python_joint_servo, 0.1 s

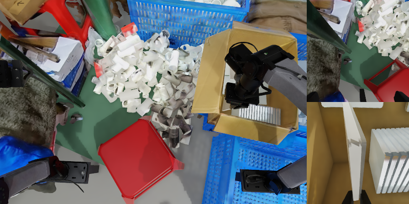R joints 29 106 91 -85 -4 39, 258 -241 121, -20 -1 -98, -18 -98 5, 10. L joints 13 76 99 -83 7 11, 277 447 311, 50 0 -87, 2 -100 1, 92. Camera 46 27 794, 31 3 -95, 4 -100 -2
right.servo_j([0.497, 1.855, 1.594, -1.484, -0.070, 0.676])
right.gripper.move(0.010)
left.servo_j([0.234, 1.324, 1.732, -1.454, 0.129, 0.184])
left.gripper.move(0.092)

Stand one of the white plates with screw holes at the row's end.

right.servo_j([0.522, 1.858, 1.589, -1.573, -0.044, 0.666])
right.gripper.move(0.000)
